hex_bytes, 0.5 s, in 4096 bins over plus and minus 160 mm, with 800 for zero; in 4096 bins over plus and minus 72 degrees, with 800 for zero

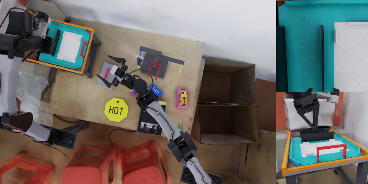R -147 800 160, -86 -11 50, 50 0 86, 92. L -379 780 259, 7 94 32, 97 1 -24, 21. Camera 1010, 0 100 6, 100 0 0

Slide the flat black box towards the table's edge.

8907E479D78C8357F51197FF80280A7FC7FD7FFC33
